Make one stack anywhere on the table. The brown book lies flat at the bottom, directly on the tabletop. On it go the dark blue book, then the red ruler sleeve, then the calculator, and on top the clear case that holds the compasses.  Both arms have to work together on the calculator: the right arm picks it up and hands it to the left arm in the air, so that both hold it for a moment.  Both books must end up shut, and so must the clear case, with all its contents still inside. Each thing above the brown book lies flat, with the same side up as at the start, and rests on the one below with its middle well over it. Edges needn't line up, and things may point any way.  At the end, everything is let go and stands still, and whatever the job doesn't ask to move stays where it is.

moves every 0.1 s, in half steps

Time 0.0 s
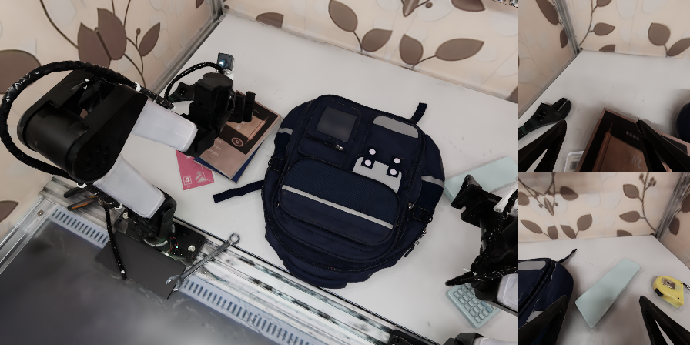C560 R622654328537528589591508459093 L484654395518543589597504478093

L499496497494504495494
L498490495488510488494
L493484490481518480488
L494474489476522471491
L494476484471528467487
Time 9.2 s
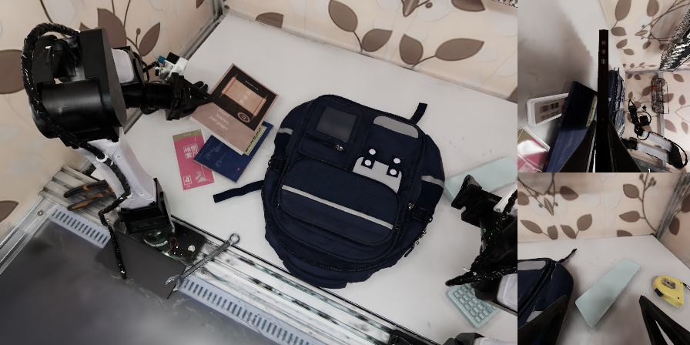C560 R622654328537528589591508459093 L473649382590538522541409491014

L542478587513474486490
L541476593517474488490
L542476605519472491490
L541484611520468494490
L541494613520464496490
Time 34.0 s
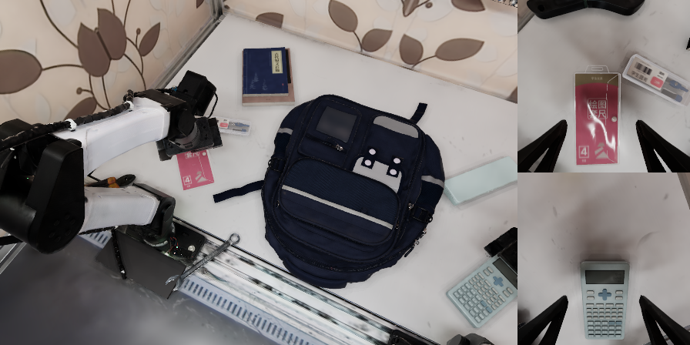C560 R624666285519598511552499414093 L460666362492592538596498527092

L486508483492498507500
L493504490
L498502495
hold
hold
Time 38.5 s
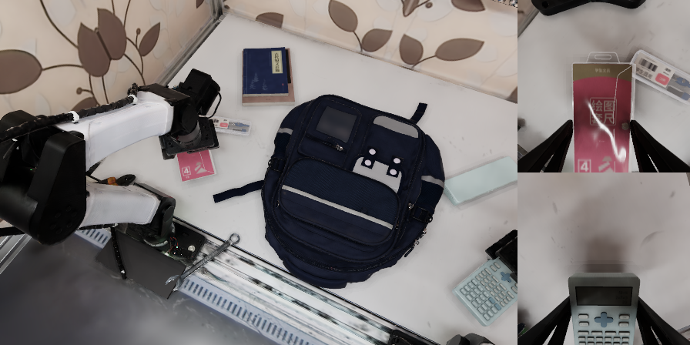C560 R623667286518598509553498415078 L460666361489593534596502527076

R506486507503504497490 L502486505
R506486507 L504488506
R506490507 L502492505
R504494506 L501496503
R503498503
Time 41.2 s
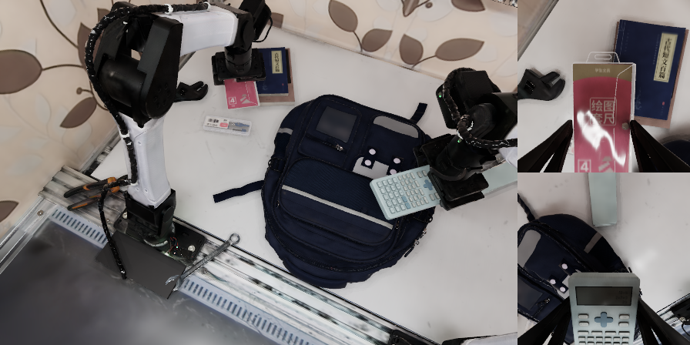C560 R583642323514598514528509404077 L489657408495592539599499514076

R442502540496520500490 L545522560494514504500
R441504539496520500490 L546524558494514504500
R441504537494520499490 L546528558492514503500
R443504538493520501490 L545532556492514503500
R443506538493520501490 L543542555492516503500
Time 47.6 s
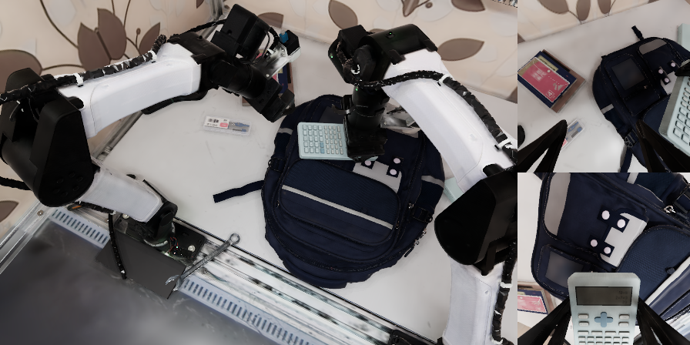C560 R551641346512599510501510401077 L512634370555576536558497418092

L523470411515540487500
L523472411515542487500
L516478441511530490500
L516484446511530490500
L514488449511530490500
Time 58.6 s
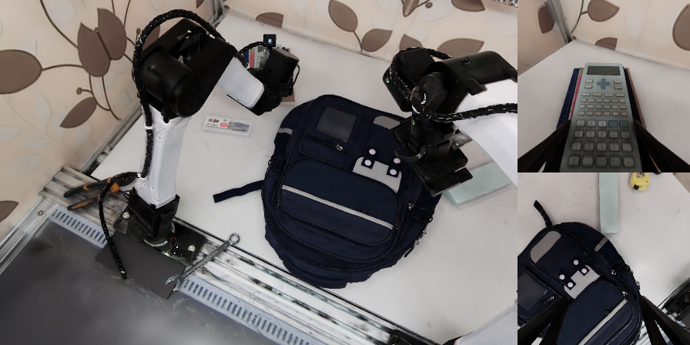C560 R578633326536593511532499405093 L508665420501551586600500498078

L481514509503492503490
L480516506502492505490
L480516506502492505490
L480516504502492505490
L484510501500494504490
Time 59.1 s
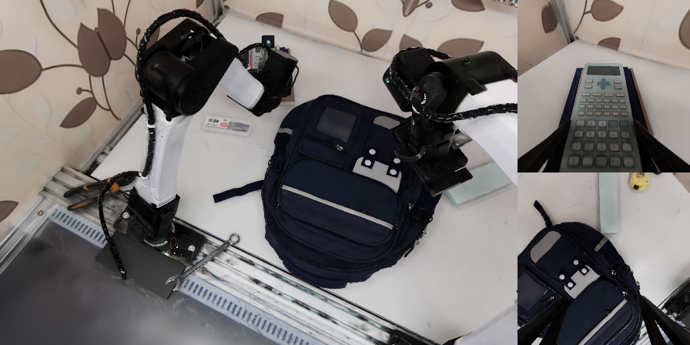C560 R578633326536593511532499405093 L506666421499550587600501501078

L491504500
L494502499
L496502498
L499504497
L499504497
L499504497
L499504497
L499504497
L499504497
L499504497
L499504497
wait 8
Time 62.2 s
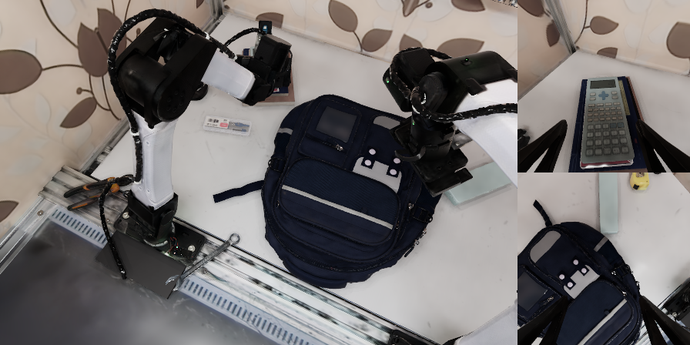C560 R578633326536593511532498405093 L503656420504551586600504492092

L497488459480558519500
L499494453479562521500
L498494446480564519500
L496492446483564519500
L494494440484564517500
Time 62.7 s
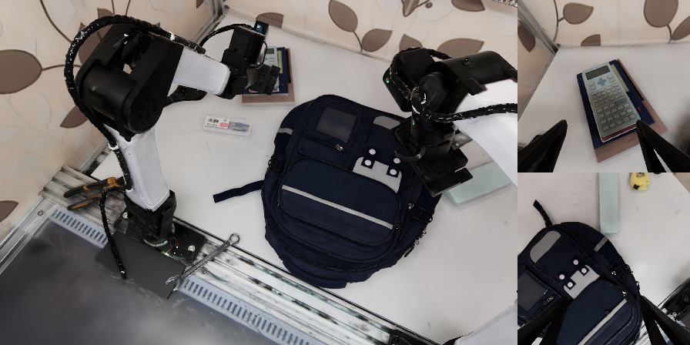C560 R578633326536593511532498405093 L499655414520561577593512465092

L493498438484566517500
L491504434482566516500
L488506431482566516500
L488510426482566516492
L487512424482566516492
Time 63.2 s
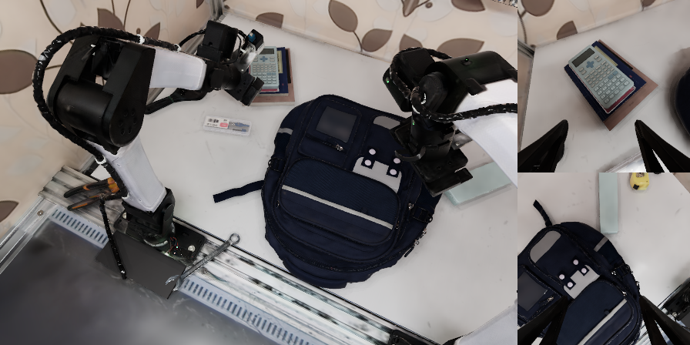C560 R578633326536593511532498405093 L492656405536572559573518434087

L487514422481566513491
L486514421481566513495
L487514424482568511493
L488510426482568511495
L491504434482566510493
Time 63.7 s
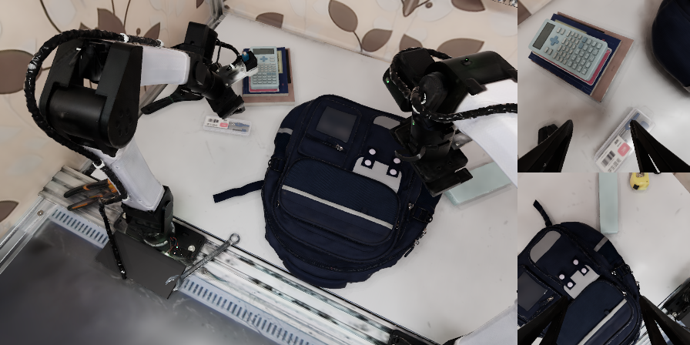C560 R578633326536593511532498405093 L485662394542583537546516413075

L494502440483566508495
L503502451486550502500
L501510450483548503495
L501512450481546502495
L501506459484542501500
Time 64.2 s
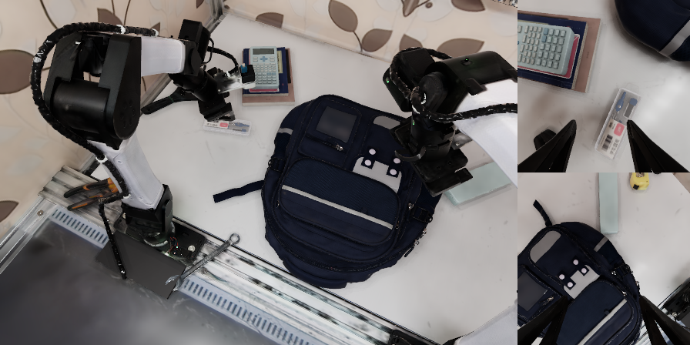C560 R578633326536593511532498405093 L482664389543588520520513403067

L502506461482540501500
L504504462482540501500
L505504465482540501500
L506502468483532499500
L507504466480534500500
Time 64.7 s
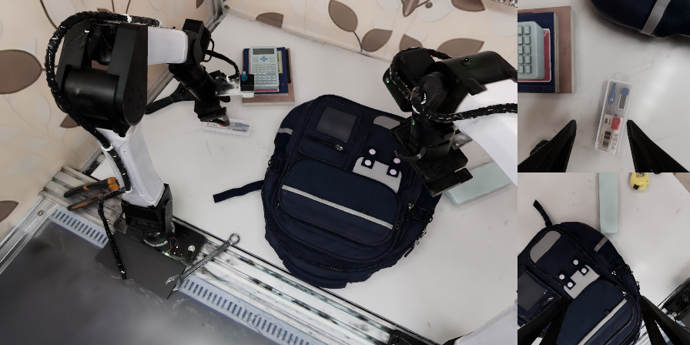C560 R578633326536593511532498405093 L481666386540591507499508400067

L506506468479540502500
L505504469479536502500
L506500468483526499500
L506496468486516498500
L507494470486510496500
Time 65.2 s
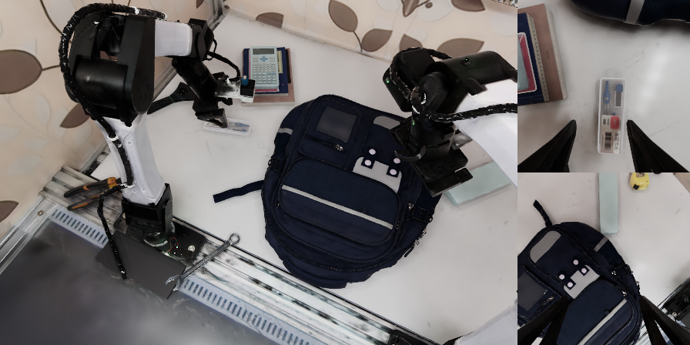C560 R578633326536593511532498405093 L481667386538593499485505401067

L507492475488506497500
L508492477488504497500
L509494480489504495500
L507496484491502496500
L508498488494500495500
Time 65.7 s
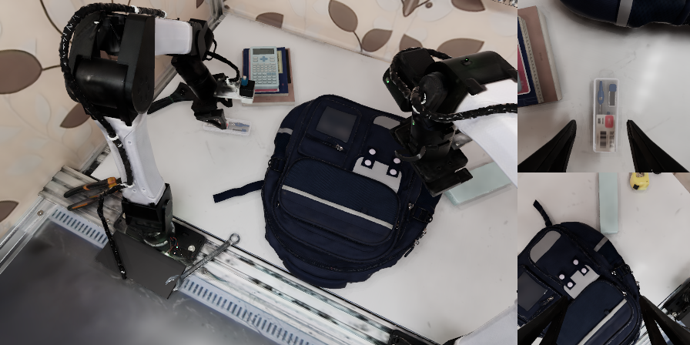C560 R578633326536593511532498405093 L481667384538592494483501402067

L506498492495500496500
L505498498
hold
hold
hold
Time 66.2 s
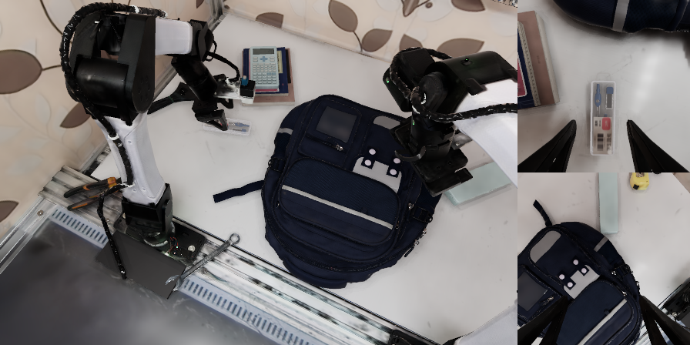C560 R578633326536593511532498405093 L481667383539592492483499402067

hold
L499514502
L498524499
L498532499
L496534494
L496528494
L498526495
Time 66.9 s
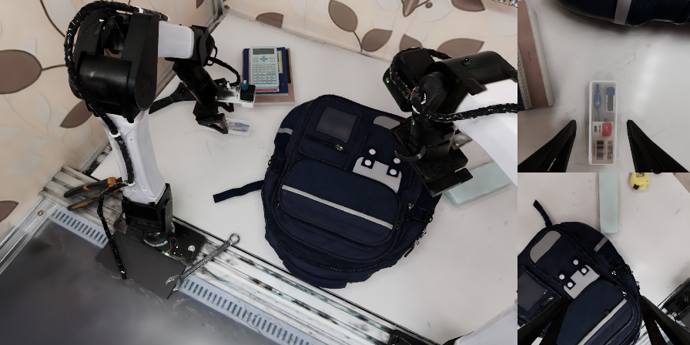C560 R578633326536593511532498405093 L481670383540592492483499402067

L499526497
L498528495
L498530495
L498524495
L498518495
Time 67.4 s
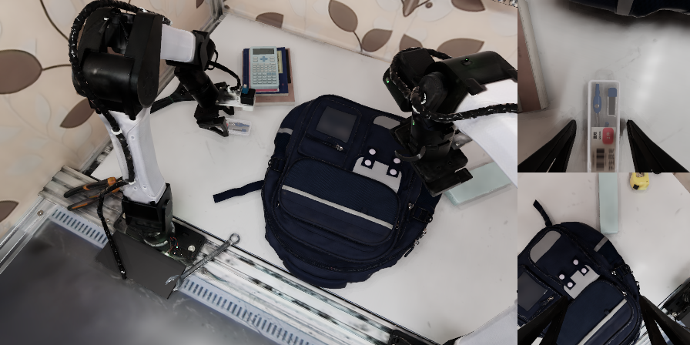C560 R578633326536593511532498405093 L481673383540592492483499402067

L496512494
L497510492
L497510492
L499508493
L499504497
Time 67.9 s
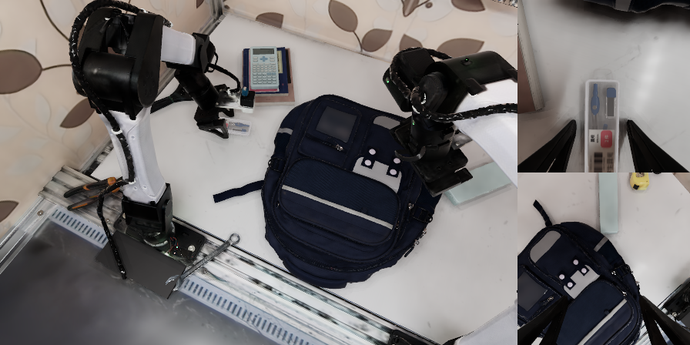C560 R578633326536593511532498405093 L481675382540592492483499402067

hold
hold
hold
hold
hold
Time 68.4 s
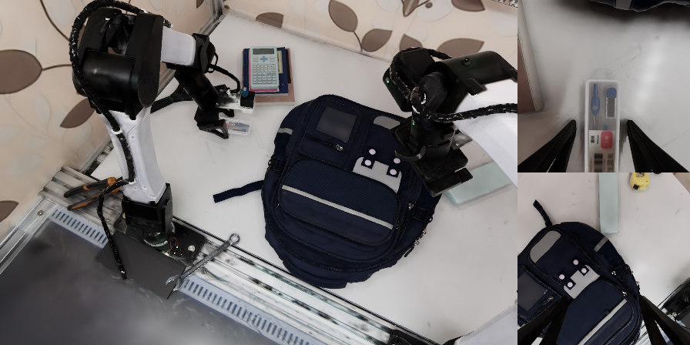C560 R578633326536593511532498405093 L481675383540592493483500402067

L498500499500500500466
L498500499500500500466
L498500499500500500482
L500500500500502500494
L500500500500502500494
L500500500500500500494
L500486500499500502504
L500472500
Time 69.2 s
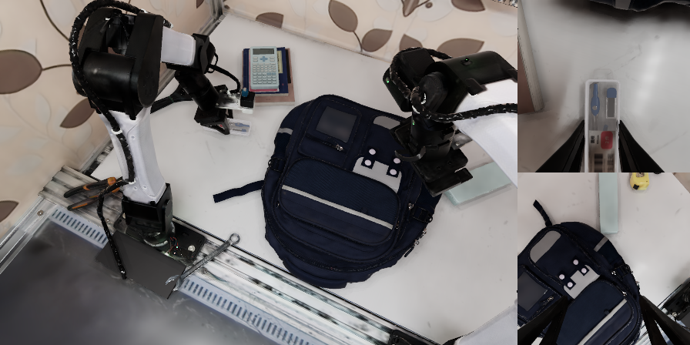C560 R578633326536593511532498405093 L481675382540591492482499402039

L503444508
L507416519
L507424523
L503444512
L499470497
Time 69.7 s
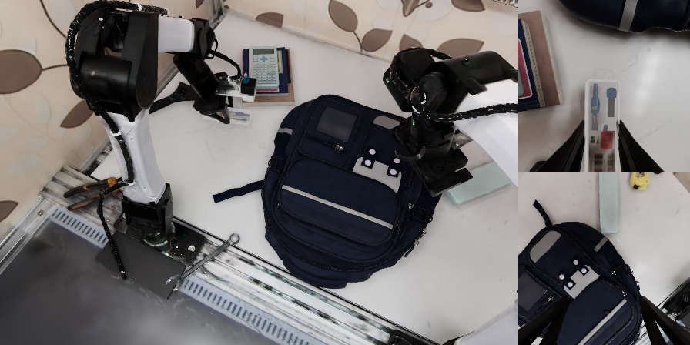C560 R578633326536593511532498405093 L482667385539592492482499402039

L498480495
L499480502
L500480504
L501480507
L500484509
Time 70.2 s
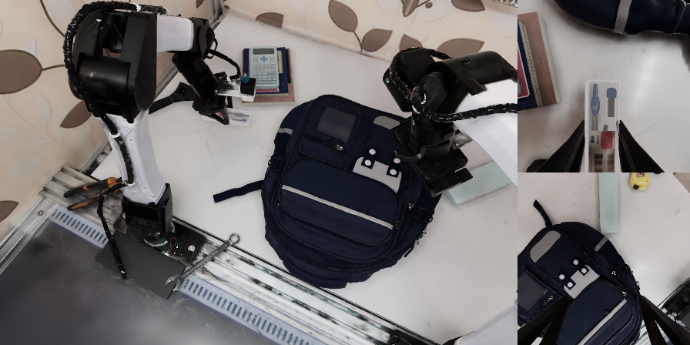C560 R578633326536593511532498405093 L481666383539592491482498402039

L501490507
L500498504
hold
hold
L499500502500490500500
L500498504500480500500
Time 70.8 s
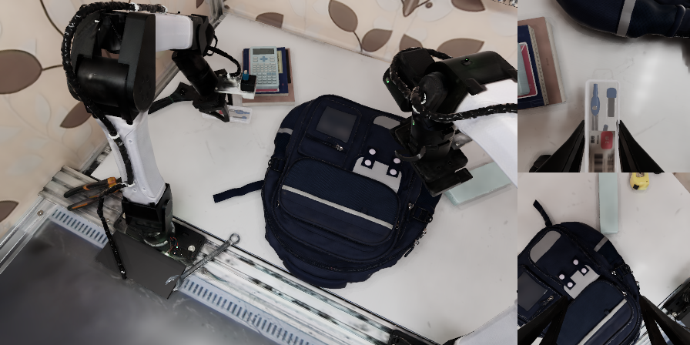C560 R578633326536593511532498405093 L482664384540592493484499401039

L502492510502466501500
L505492513500454500500
L511492520500448500500
L513494530500444500500
L515492540500442500500
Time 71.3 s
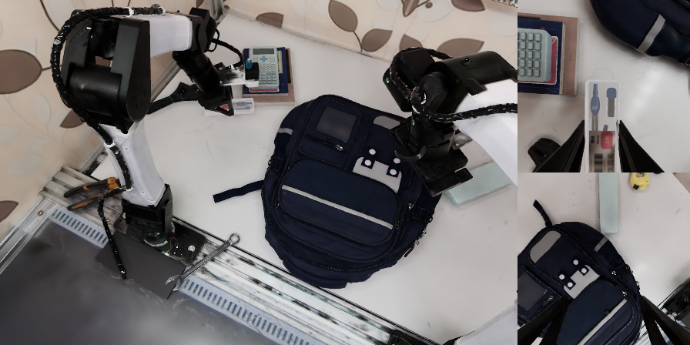C560 R578633326536593511532498405093 L484661387540592503510499401039

L516492547500440500500
L519488555500438500500
L523482565503438499500
L527476576507438499500
L526480582507438499500
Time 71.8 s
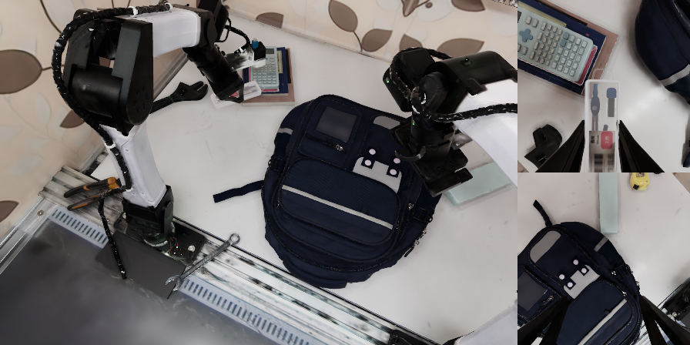C560 R578633326536593511532498405093 L488656395536592515544498410039

L526490582504438500500
L525498584502436501500
L527502585502436501500
L526502587502436501500
L524502586504436502500
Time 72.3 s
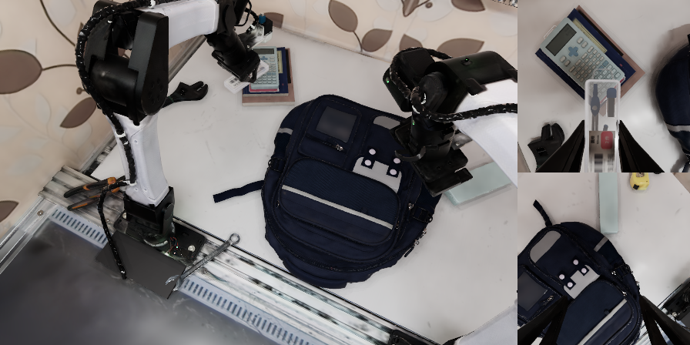C560 R578633326536593511532498405093 L495653407528592527572498430039

L524506583504436502500
L520512577502436501500
L517516574501436503500
L514522570499436502500
L512524565501436503500
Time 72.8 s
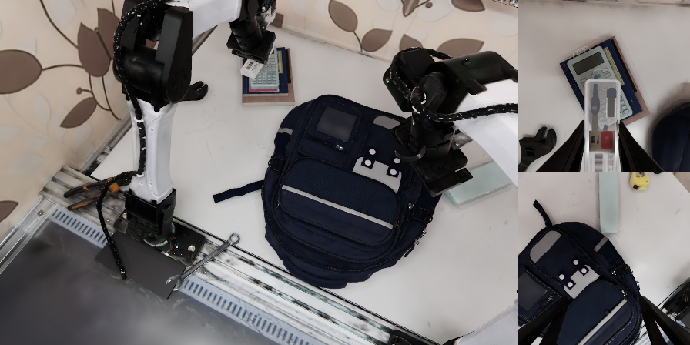C560 R578633326536593511532498405093 L502652420518592535591498459039

L508530559500436504500
L506534553500436504500
L503542547500440504500
L498546539500446504500
L493544530500456504500
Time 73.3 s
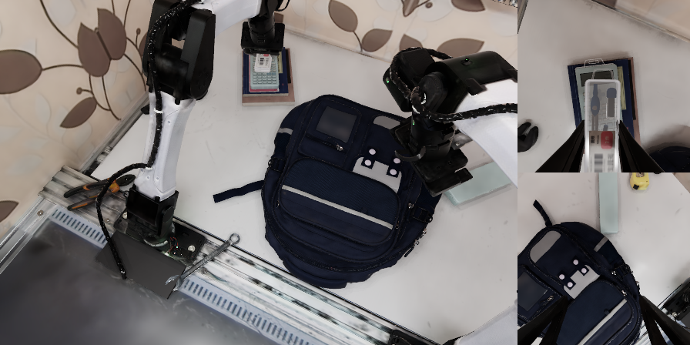C560 R578633326536593511532498405093 L505655428506592538600497491039

L491542524502468505500
L490538522504480506500
L491536520504488506500
L494538522504492506500
L496540523504496506500
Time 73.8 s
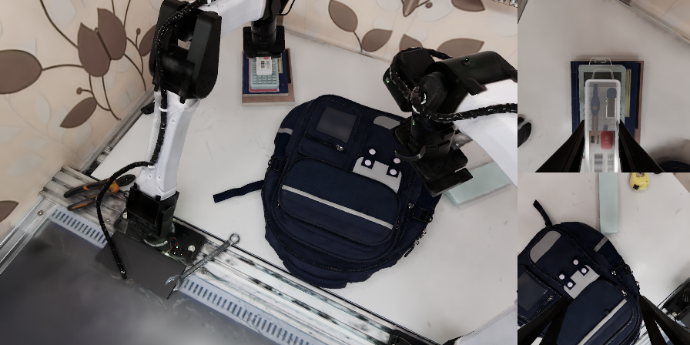C560 R578633326536593511532498405093 L505658429502593537600498500039

L496540523505496504500
L498532523506496505500
L498526523507496503500
L497524521506498505500
L497526521506498505500
L497526521506498505500
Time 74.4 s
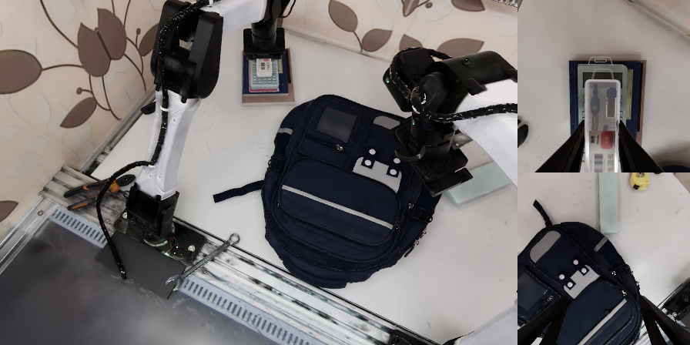C560 R578633326536593511532498405093 L505660429501593537600498501039

L495526520506498505500
L497524516505498504500
L496516509
L497508503
hold
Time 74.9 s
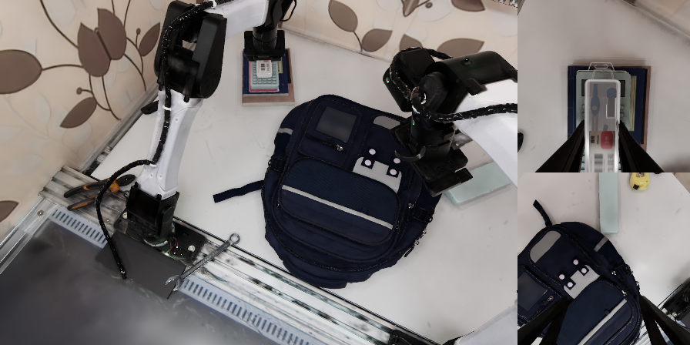C560 R578633326536593511532498405093 L505663432499592540600500502039

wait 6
L501496498
L500496500
L500496500
hold
L501496498
hold
hold
hold
hold
L500496500500500500525
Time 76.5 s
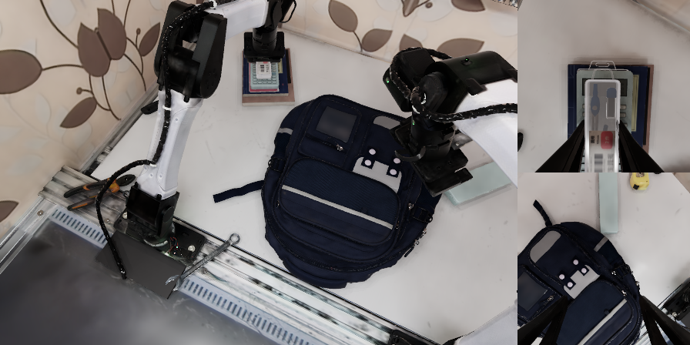C560 R578633326536593511532498405093 L504664431499592539600500502043

L502496501500500500525
L502496501501500498516
L502496501
L501496503
L502496501
L502452486503500499500
L503410470504500500500
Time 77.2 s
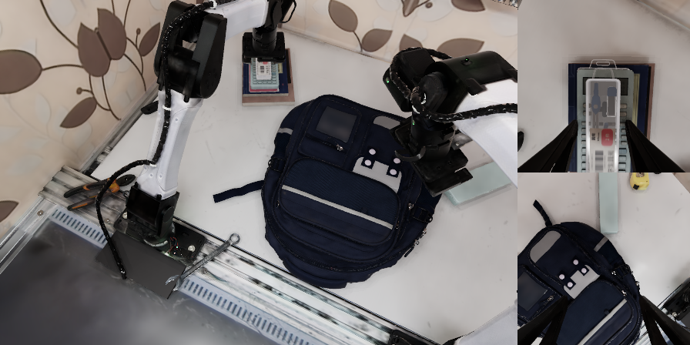C560 R578633326536593511532498405093 L504663430498592538600501502063

L501380439515500500500
L505360417527500499500
L499398434524498500500
L497446472518496499500
L495494506508494502500
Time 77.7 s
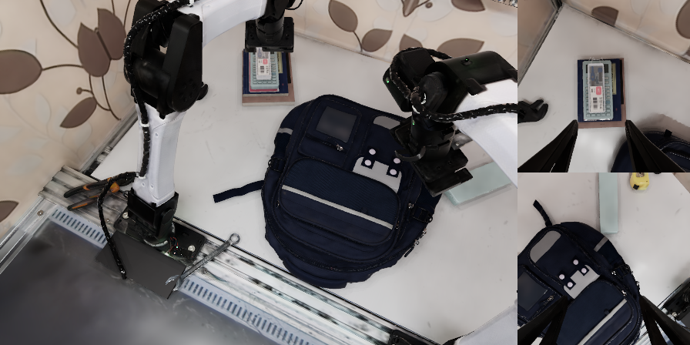C560 R578633326536593511532498405093 L508641418502587549600499497063

L482522511502490505500
L484522510500492504500
L485522509500492504500
L488520508498494504500
L492516507
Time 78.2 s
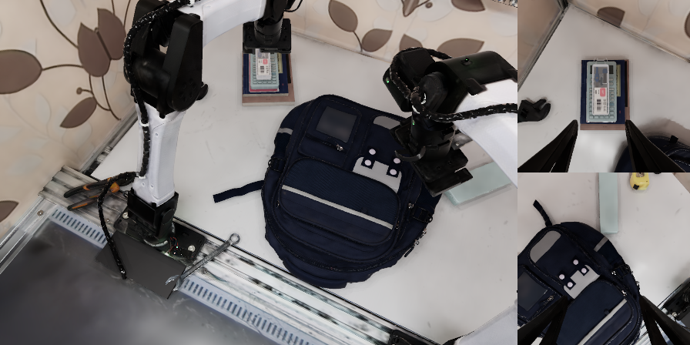C560 R578633326536593511532498405093 L506643418499587549600500501063

L498512505
L501506503
hold
L502496501
L502496501
L502496501
L502496501
L503496499
L502496501
L502496501
L502496501
L503496499
L502496501
L502496501
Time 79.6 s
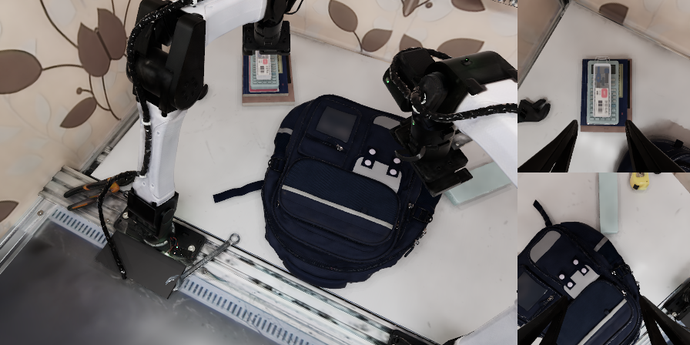C560 R578633326536593511532498405093 L505645419498588548600501502063

hold
hold
hold
hold
hold
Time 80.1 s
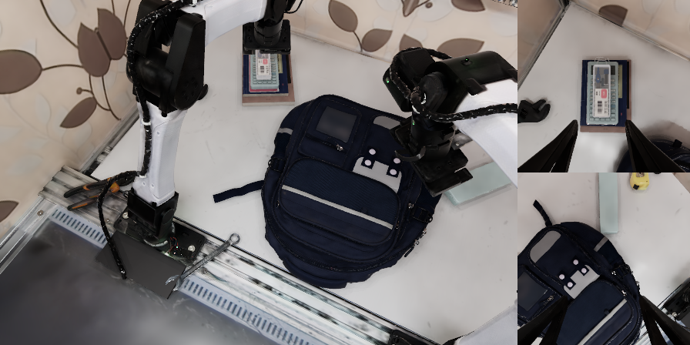C560 R578633326536593511532498405093 L505644419498587549600501502063

hold
hold
hold
hold
hold
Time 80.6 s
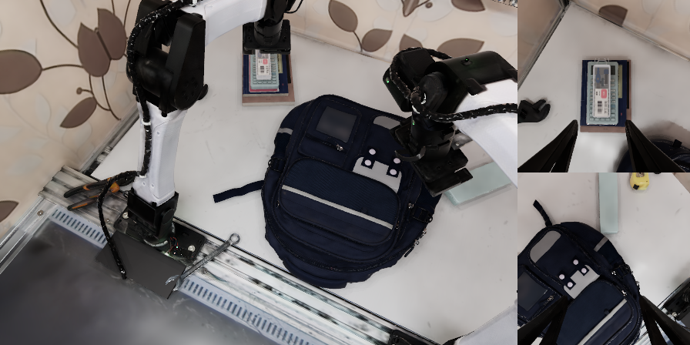C560 R578633326536593511532498405093 L505644419498587549600501502063

hold
hold
hold
hold
hold
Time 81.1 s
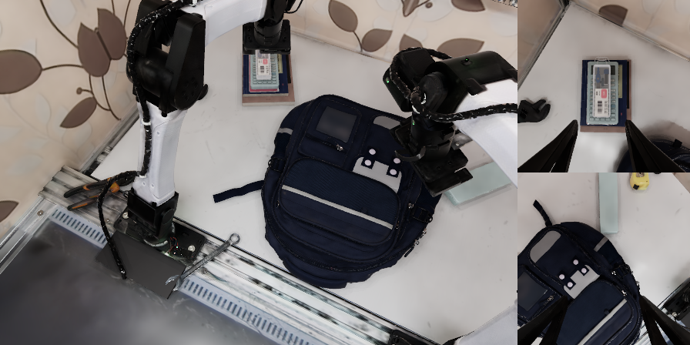C560 R578633326536593511532498405093 L505644419498587549600501502063

done
